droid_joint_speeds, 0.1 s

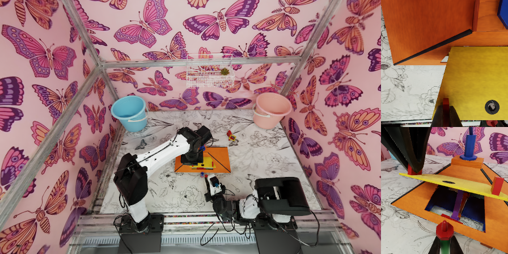R joints 85 104 19 64 61 17, 174 -9 96, 91 37 -18, 38 -92 3, 9. L joints -48 101 87 -72 -2 -44, 237 61 147, 8 -3 -100, -5 -100 3, 5. Camera -118 65 872, 63 0 -78, -2 -100 -2

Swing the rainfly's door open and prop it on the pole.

[-0.02, 0.25, 0.07, 0.36, -0.01, -0.18, 1.00, 0.11, 0.20, 0.29, -0.26, 0.18, 0.11, 1.00]
